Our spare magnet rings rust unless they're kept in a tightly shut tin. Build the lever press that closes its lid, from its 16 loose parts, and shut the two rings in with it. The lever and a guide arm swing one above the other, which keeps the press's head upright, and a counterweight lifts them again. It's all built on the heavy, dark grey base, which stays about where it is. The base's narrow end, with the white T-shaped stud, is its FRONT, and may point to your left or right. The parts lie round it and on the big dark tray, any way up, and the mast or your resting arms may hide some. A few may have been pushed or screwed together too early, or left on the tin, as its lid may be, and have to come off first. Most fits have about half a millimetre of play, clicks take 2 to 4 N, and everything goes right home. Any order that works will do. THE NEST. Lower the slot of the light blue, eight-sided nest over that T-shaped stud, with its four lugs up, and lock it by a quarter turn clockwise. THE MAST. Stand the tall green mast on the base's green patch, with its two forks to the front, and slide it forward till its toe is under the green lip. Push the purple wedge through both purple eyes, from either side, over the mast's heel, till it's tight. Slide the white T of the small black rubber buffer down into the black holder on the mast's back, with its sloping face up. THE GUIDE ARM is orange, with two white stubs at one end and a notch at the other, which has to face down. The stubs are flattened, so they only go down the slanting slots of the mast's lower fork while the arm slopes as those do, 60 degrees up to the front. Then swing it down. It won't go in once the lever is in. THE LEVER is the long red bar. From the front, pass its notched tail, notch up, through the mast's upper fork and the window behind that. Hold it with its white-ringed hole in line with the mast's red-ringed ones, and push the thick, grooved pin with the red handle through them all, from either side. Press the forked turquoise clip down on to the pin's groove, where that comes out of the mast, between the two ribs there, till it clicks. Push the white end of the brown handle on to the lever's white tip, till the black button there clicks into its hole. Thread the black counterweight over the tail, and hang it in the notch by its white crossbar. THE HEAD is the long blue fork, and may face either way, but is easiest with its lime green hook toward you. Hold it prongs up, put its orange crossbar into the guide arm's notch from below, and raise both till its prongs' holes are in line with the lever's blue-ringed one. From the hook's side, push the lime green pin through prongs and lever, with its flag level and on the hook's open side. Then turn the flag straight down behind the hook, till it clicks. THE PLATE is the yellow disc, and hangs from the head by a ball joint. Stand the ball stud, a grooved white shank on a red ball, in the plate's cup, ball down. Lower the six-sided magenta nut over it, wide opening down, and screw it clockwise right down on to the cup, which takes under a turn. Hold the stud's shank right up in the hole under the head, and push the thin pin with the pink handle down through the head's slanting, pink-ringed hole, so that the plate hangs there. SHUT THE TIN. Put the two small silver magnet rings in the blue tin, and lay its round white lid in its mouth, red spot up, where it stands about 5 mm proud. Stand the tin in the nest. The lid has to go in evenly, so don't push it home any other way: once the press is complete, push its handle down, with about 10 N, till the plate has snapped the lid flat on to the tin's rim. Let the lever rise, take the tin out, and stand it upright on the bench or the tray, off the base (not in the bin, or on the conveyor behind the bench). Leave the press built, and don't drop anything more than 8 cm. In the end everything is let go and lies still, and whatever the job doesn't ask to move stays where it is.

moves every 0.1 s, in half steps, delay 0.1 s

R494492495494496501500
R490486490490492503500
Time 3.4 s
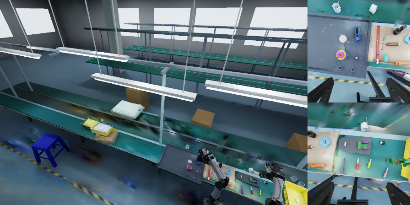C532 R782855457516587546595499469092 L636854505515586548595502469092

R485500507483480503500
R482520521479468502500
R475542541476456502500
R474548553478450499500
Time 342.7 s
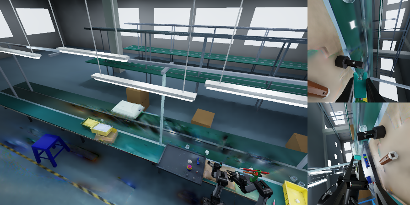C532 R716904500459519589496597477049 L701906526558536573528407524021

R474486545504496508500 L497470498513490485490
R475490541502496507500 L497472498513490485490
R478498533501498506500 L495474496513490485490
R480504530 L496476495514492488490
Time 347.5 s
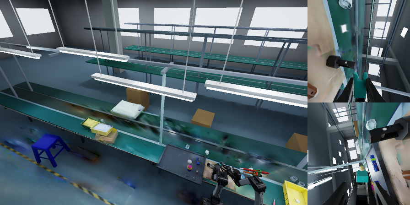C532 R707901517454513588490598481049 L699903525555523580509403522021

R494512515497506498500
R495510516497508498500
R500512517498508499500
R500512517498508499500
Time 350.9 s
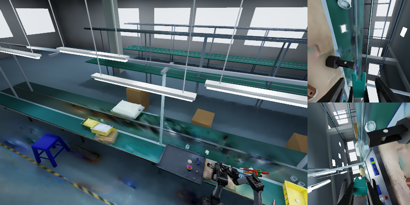C532 R705903522457514589490597480021 L699902525555522581509403521054

L498504499
L498506499
L498508499
L500508497
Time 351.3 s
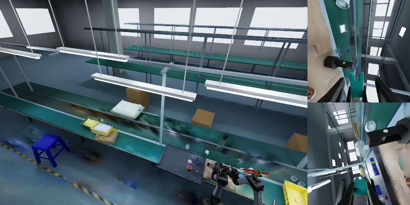C532 R705903522457514589490597480021 L699902525555521581509402520054

L500508497
L500508497
L500508497
L500508497
L500508497
L500508497
L500506497
L500506497
L498504499
L498504499
hold
L500504497
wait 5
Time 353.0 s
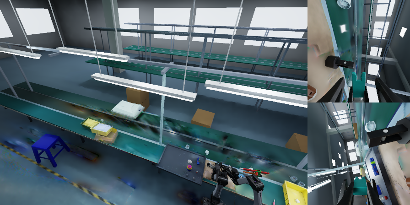C532 R705903522457514589490597480021 L699902525555522581509403521054

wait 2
L497498500
L496498499
L495498494
L496496489
L492492487
L491484486
L487478480
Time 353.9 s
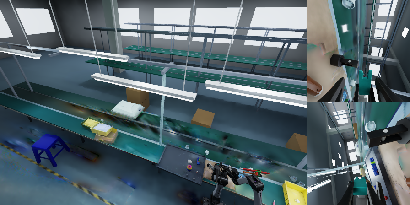C532 R705903522457514589490597480021 L699905523555524580509403523054

L484470478506502499500
L486470482506502499500
L488472486506504499500
L491482486
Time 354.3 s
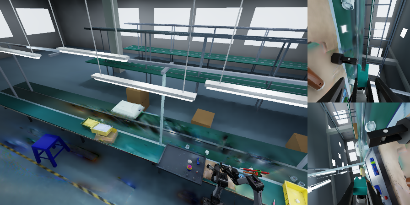C532 R705903522457514589490597480021 L697903520554523581509403521054

L490488483
L490486480
L490484480
L491486486
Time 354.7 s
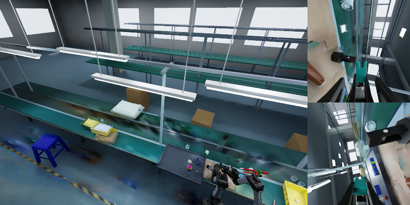C532 R705903522457514589490597480021 L695902518555522581508403521054

L494490491
L498494493
L500496493
L499496494
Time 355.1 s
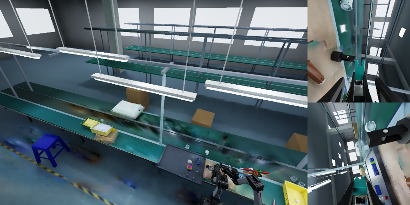C532 R705903522457514589490597480021 L694901517555522581508403521054

L499494494
hold
hold
hold
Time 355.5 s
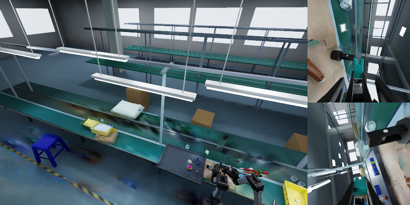C532 R705903522457514589490597480021 L694900517556522580509403521054

hold
hold
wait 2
R510494503495500494490
R520492507491500486490
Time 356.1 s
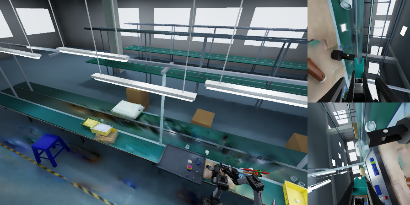C532 R705903522457514589490597480021 L694900516556522580509403521054

R531474508492500474490
R538444506497498463490
R547420500502498454490
R550418492502496447490
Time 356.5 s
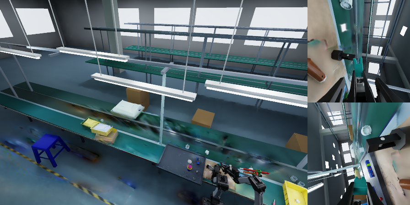C532 R708901523460523589500597475021 L694900516556522580509403521054

R552434484498494442490
R557450477494494438490
R560458472492494437490
R564456470490492436490
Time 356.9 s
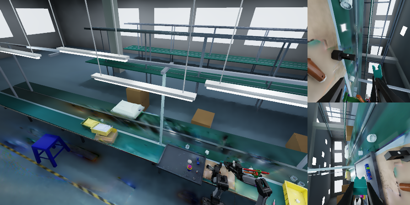C532 R715889522464530588524595478021 L694900516556522580509403521054

R569452467490492436490
R572448463490492436490
R575450459488492436490 L526490489504512501500
R578452455485492437490 L549480477507524500500
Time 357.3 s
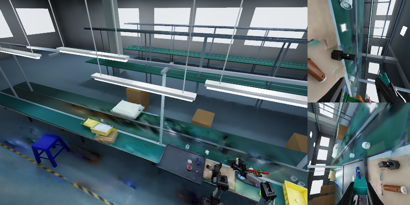C532 R724880520471541587549584477021 L694900516556522580509403521054

R580454455482492440490 L572466463512536501500
R581456451481490441490 L585454456516544502500
R563470455484492454490 L572460463513538502500
R564472453482492457490 L572460466513538502500
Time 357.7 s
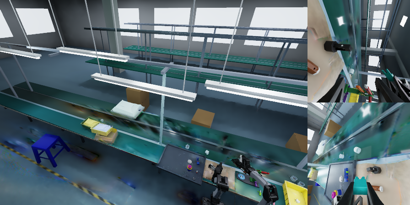C532 R734872517481551584570567475021 L702897512566519573512402514054

R568472451479492457490 L577454467515540503500
R564468458483494463490 L574452470514536501500
R570466455481494461490 L577446467516538502500
R574474450475492459490 L579448464516540502500
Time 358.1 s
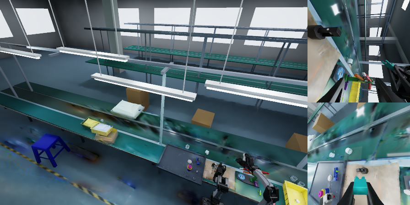C532 R743867514489559580581553473021 L711892507577516562515401507054

R569478454476494465490 L571452468516536502500
R576486454473494465490 L575450466516538502500
R578506451465494467490 L577450463516540502500
R573514455464496471490 L574452467514538501500
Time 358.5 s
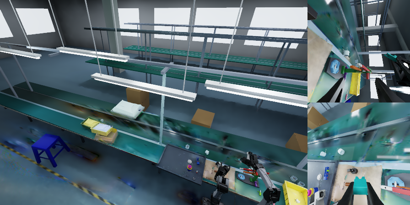C532 R754859510497564577588538472021 L720887502586513549516401498054

R579516454461496471490 L575454466514538501500
R581518451460496473490 L575462466512538501500
R583518452461496476490 L576468464510538503500
R585526449460498480490 L578474465508538503500
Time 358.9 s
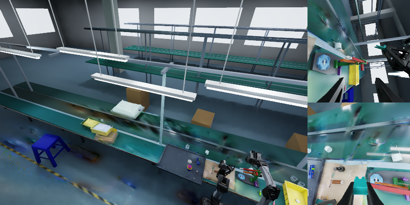C532 R766857507506572569592523468021 L730878497594508534513402487054

R585534449459498482490 L579478467508538503500
R584536450459500485490 L581480465508538503500
R577542450461500489490 L585480463509540502500
R568544448463500493490 L587480460509540502500
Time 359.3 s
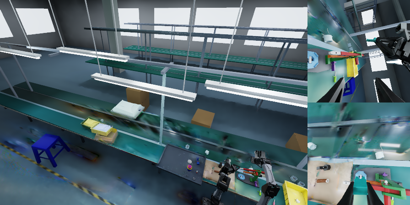C532 R781859504514580559592510463021 L740873493598506518510403479054

R551540451468498496490 L575486466508534503500
R538536456472498497490 L567490467508532503500
R528530459476496499490 L559496471505528504500
R523528462478498499490 L556500474503524502500
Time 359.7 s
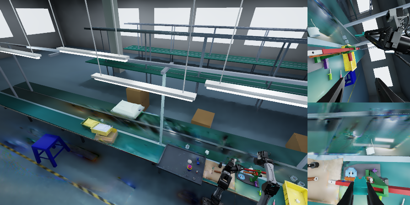C532 R789863501517585550592504461021 L750869488600505503505404472054

R518524469482498501490 L544504478500518503500
R513522470484498501490 L539504481500516503500
R511520471484498501490 L536502485500516503500
R510520470486498502490 L538502486502516501500
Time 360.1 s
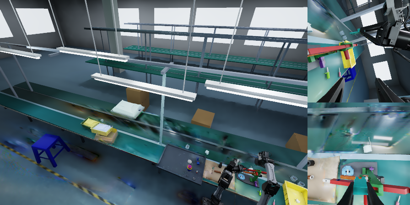C532 R792865499518586547592502461021 L755869486600505496503405470054

R510522470486498502490 L536504485500516503500
R507520470486498502490 L531506485500512503500
R504524471485498504490 L530502487500512503500
R504528468485498504490 L531504485500512503500
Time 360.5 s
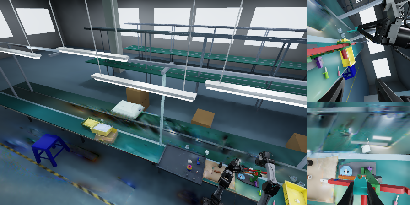C532 R793865498518587547592501461021 L757868484600504491502405469054

R505532466485498504490 L533502485502512501500
R503532465485498504490 L530506487500510503500
R500522470488498503490 L524508491500508503500
R499512474490498503490 L521506495499508502500
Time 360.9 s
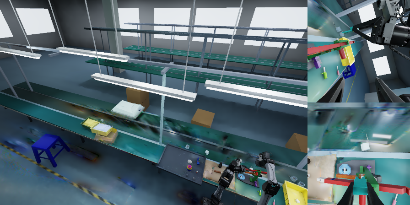C532 R794868497518588544592501461021 L759868483599504489500405468054

R499508477492498501490 L521506495498506503500
R499508477492498501490 L521506495498506503500
R499508477492498501490 L520506497498506503500
R499508477492498501490 L515506496
